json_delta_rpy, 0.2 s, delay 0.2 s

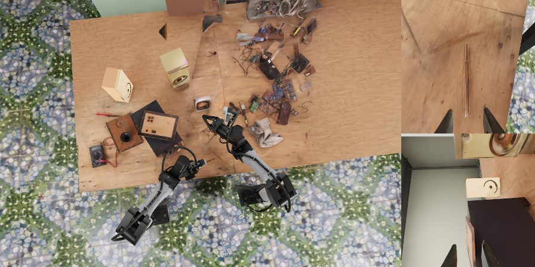R 429 -83 248, 76 64 -12, -10 -7 -99, 23. L 222 1 72, 14 -64 -76, -98 -22 0, 28. Camera 157 -2 1307, 19 -4 -98, -20 -98 0

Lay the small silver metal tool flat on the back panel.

{"right": {"grip": 0.26}, "left": {"position": {"x": 1.8, "y": -7.1, "z": -8.9}, "grip": 0.32}}
